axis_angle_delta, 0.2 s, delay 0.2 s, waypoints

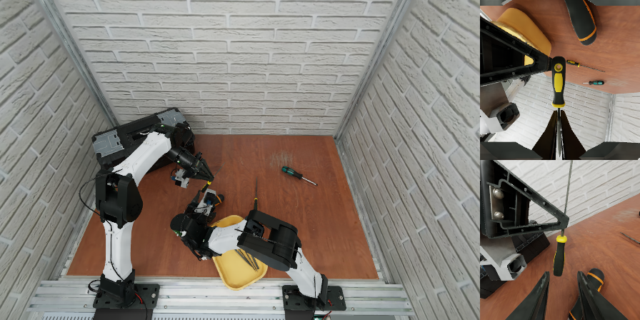R 314 73 126, 99 -8 -13, -12 -91 -41, 39. L 351 48 189, -28 -76 -59, 94 -12 -31, 6. Camera -112 -55 888, 62 -1 -79, 1 -100 1

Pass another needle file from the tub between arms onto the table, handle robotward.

right position: 1.7 -0.2 1.7; rotation: 0.70 -0.62 -0.37 3.7; gripper: 4.0
left position: -0.1 -0.1 0.4; rotation: -0.57 -0.56 0.60 0.8; gripper: 0.0
